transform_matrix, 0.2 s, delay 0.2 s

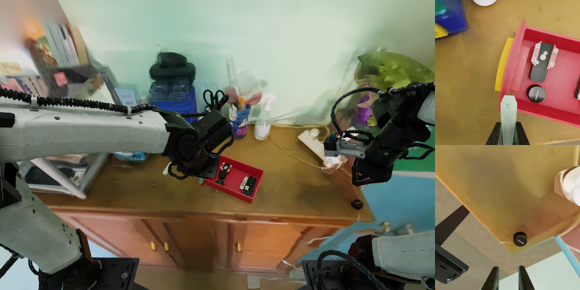R 207 -368 123, -1 0 -100, 79 -62 -1, 19. L 256 49 95, 38 -8 -92, -21 -98 0, 13. Camera -79 -4 555, 69 2 -72, 1 -100 -1
right matrix: 0.616 0.787 -0.012 0.207 0.787 -0.616 0.000 -0.368 -0.007 -0.009 -1.000 0.123; gripper: 0.019
left matrix: 0.900 -0.214 0.380 0.256 -0.198 -0.977 -0.081 0.049 0.389 -0.002 -0.921 0.095; gripper: 0.013

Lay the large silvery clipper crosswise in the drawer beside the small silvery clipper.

right gripper: 0.018
left matrix: 0.825 -0.420 0.378 0.275 -0.381 -0.907 -0.177 -0.054 0.417 0.002 -0.909 0.089; gripper: 0.009
